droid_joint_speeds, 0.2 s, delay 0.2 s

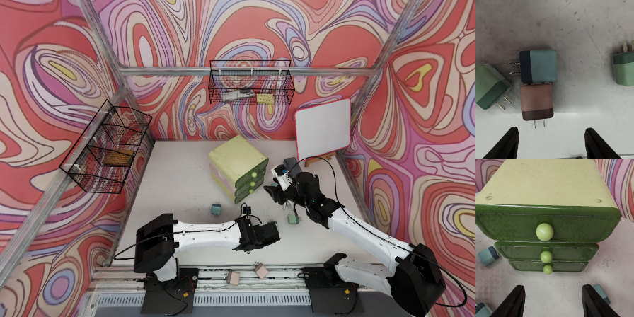R joints 31 66 40 -2 -9 -6, 304 -87 199, 67 60 -44, 67 -74 0, 51. L joints -76 94 64 -50 -19 -74, 130 8 76, 36 -6 -93, -1 -100 6, 61. Camera -129 53 883, 64 0 -77, -1 -100 0

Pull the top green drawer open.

[0.12, 0.03, 0.06, -0.02, 0.10, 0.06, 0.47, 0.00, 0.03, 0.01, -0.02, 0.00, -0.07, 0.35]
